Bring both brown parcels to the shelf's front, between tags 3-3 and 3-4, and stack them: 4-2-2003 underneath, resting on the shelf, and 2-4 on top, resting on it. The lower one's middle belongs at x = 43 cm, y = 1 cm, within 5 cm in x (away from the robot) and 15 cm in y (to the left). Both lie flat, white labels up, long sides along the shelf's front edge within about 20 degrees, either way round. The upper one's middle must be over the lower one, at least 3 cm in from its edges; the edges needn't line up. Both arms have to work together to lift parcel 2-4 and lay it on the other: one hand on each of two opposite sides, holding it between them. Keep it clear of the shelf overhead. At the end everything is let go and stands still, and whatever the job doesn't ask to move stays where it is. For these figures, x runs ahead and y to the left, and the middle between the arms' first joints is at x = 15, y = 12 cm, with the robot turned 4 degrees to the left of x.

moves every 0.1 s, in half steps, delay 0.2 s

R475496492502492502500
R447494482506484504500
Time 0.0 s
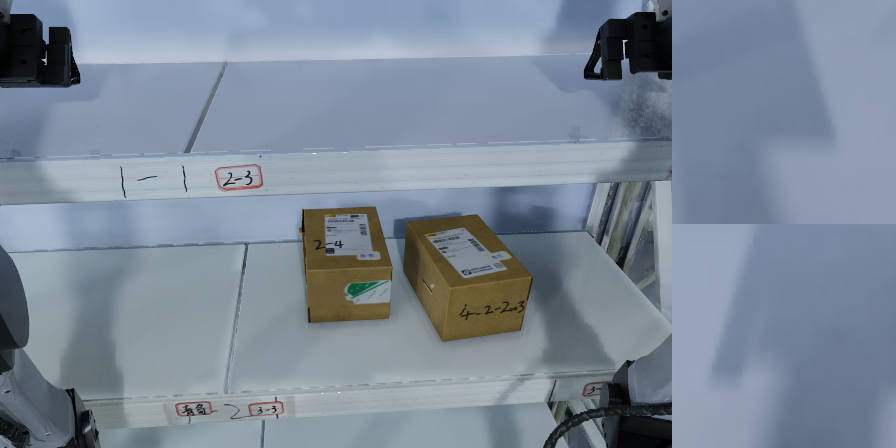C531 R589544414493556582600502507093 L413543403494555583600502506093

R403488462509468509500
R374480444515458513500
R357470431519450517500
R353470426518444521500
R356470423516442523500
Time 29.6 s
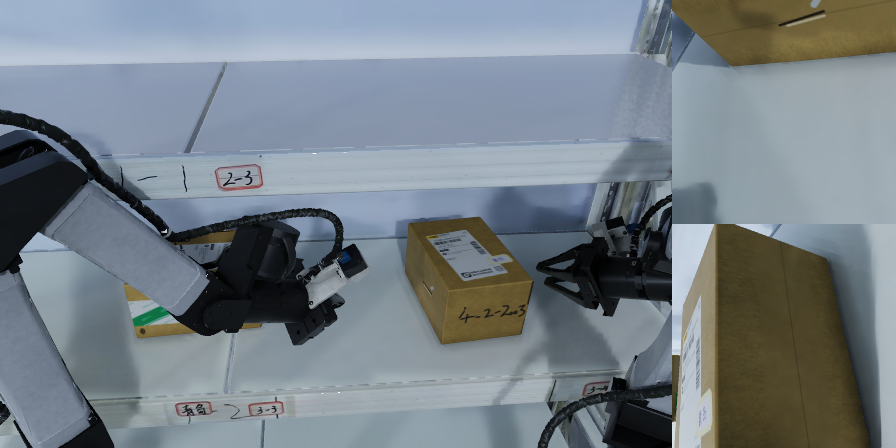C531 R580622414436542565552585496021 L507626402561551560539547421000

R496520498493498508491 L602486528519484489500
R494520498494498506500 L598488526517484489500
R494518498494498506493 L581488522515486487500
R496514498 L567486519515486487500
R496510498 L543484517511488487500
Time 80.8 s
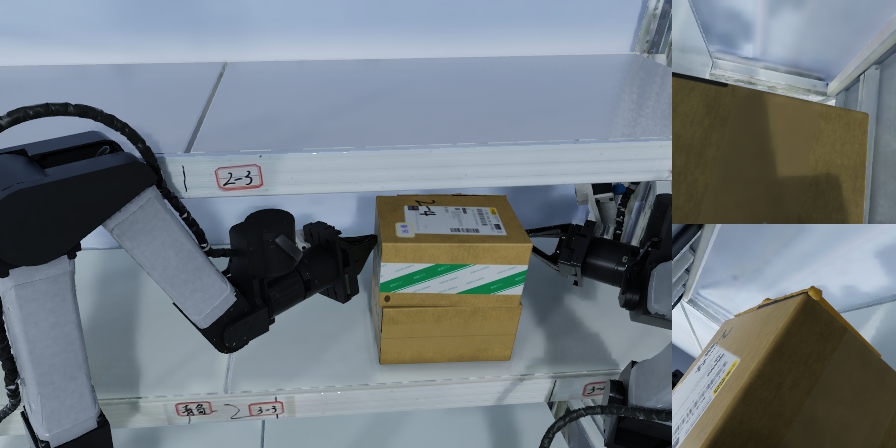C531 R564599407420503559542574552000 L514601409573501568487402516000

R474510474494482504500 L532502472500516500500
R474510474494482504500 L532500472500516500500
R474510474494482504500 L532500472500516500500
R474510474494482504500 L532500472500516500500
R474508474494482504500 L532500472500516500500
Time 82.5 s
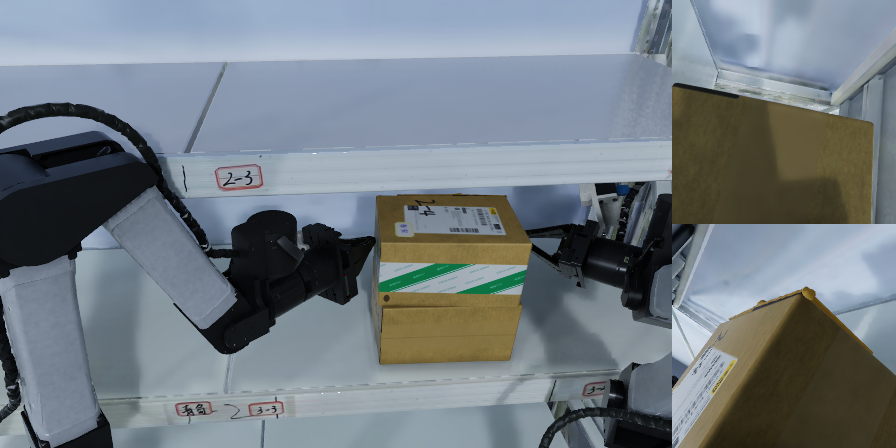C531 R567598407425505566547574548000 L511602409571504570489402516000

R579516468492544505540 L404496442504488500540
R579518470489546507540 L408500441504488500540
R560522475489536509540 L427502452504490500540
R544526479489528511537 L445506464504492500538
R519526485491512509522 L469508482502494500523
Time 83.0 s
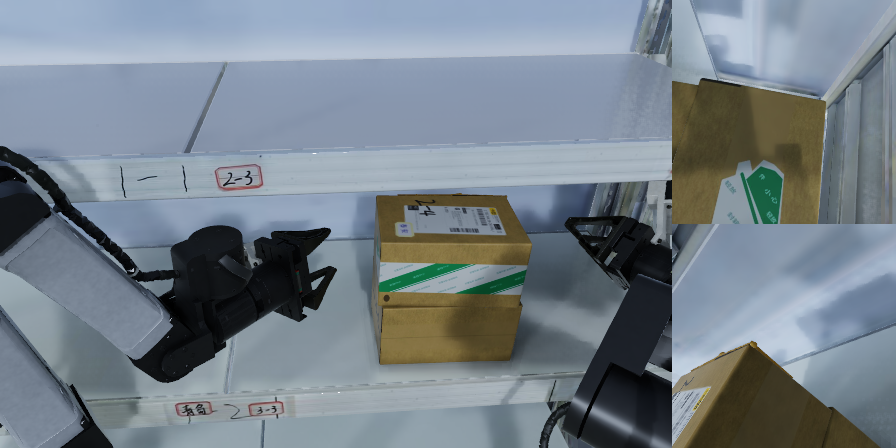C531 R585595402453504588564571531071 L494600398566501575488402513070

R503522490493504508509 L483510489500496502510
R494518494496498506500 L492506493
R492516495496498504500 L492504493
R492514495 L494502494
R494512496 L494502494
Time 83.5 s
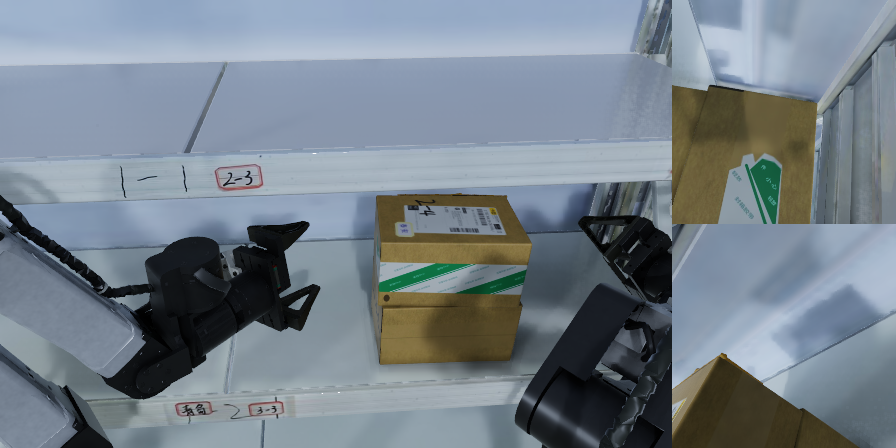C531 R588597401459505591563574525093 L491600396565501576488401512092

R494510496 L492502493
R494508496 L494502494
R494508496 L494502494
R494508496 L494502494
R496506498 L494502494
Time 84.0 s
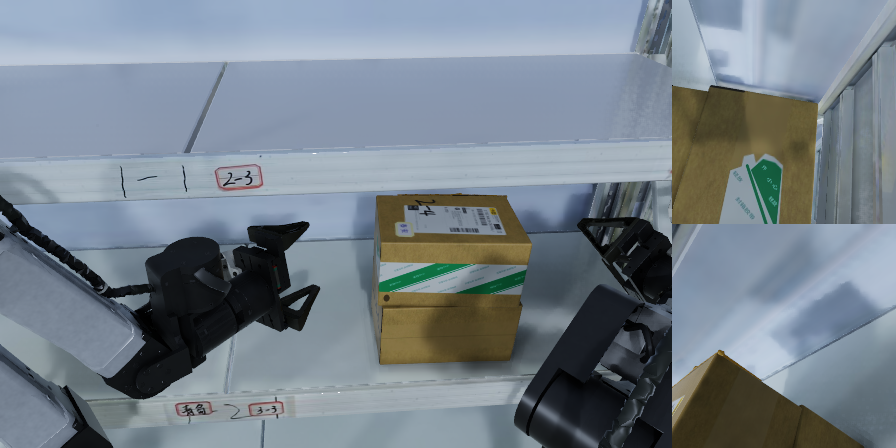C531 R588597401458506591563574524093 L491600396565501576488401512092

R496506498 L494502494
R496506498 L494502494
R496506498 L494502494
R496506498 L494500494
R496506498 L496496496
R496506498 L496494498
R496506498 L496496498
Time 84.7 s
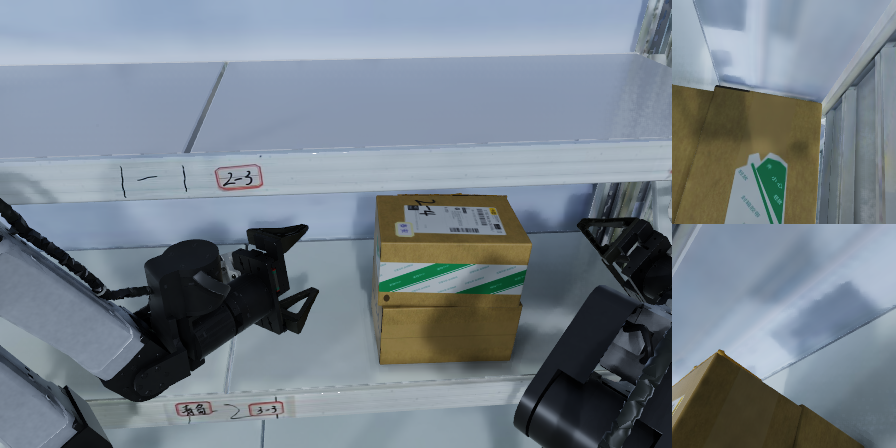C531 R588597401458506591563574524093 L491601396565502576488401512093

R496506498 L496498498
R496506498
R498502498
hold
hold
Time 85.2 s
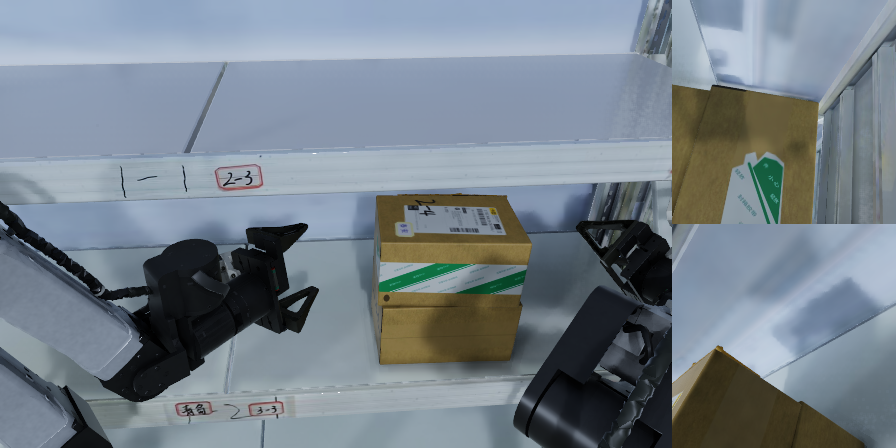C531 R588598400458506590562575524093 L491601396565501576488401512093

hold
hold
hold
hold
hold
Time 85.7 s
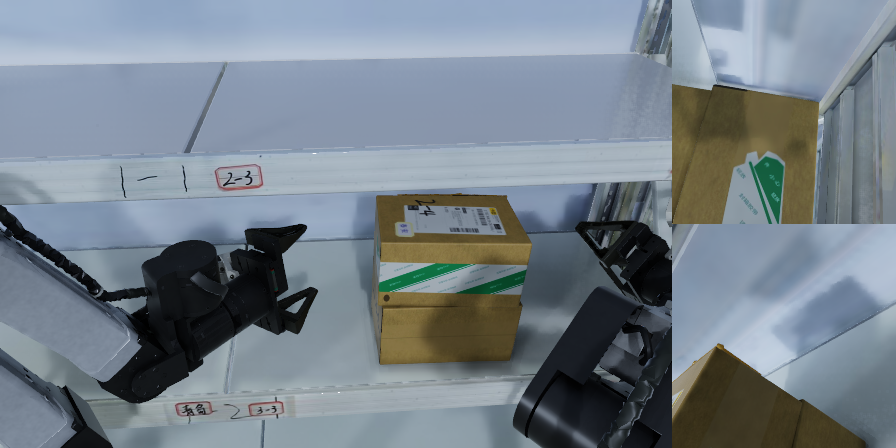C531 R588598400458506590562575524093 L490601395565501576488401512093

hold
hold
hold
hold
hold
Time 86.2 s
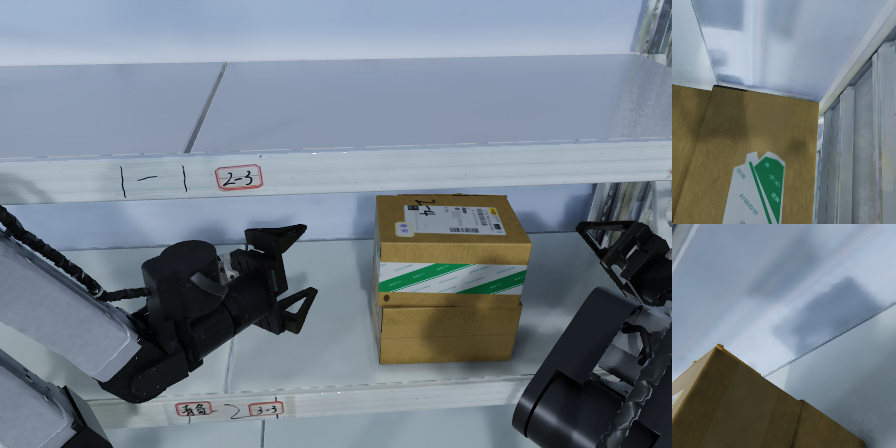C531 R588598400458506590562575524093 L490601395564501576488401512093

hold
hold
hold
hold
hold
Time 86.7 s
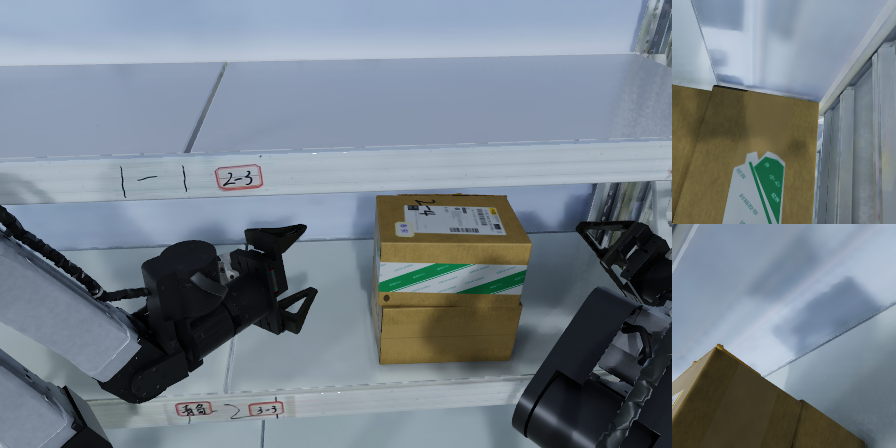C531 R588598400458506590562575524093 L490601395564501576488401512093

done
